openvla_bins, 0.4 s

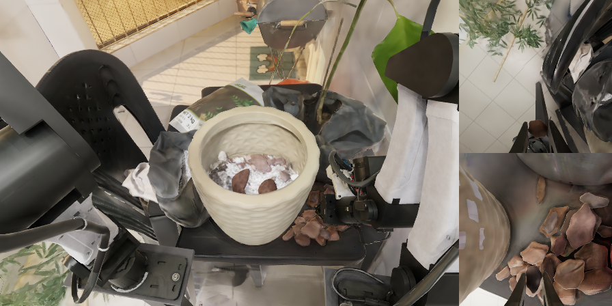R 230 142 681, -26 20 95, 96 9 25, 15. L -387 15 483, -11 47 87, 68 -61 42, 19. Camera 707, -8 -63 -77

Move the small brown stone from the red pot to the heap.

127 134 138 127 126 126 0 128 128 128 128 128 128 0
